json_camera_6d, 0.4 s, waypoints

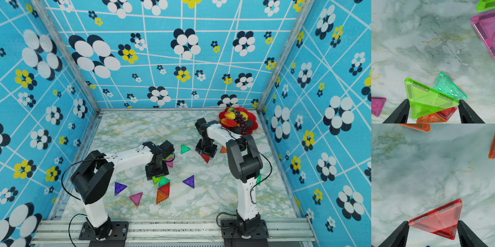R 110 178 961, 0 65 76, 89 34 -29, 62. L -141 275 881, -2 66 75, 95 -22 22, 62. Camera 898, 0 -64 -77
{"right": {"position": [0.110, 0.178, 0.961], "rotation": [0.446, -0.678, 0.584, 0.895, 0.342, -0.287], "gripper": 0.062}, "left": {"position": [-0.141, 0.275, 0.881], "rotation": [-0.311, -0.720, 0.621, 0.950, -0.219, 0.222], "gripper": 0.062}}

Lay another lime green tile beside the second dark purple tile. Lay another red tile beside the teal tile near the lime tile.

{"right": {"position": [0.041, 0.169, 0.962], "rotation": [0.224, -0.746, 0.628, 0.975, 0.169, -0.147], "gripper": 0.050}, "left": {"position": [-0.037, 0.309, 0.846], "rotation": [-0.161, -0.757, 0.634, 0.987, -0.118, 0.110], "gripper": 0.050}}
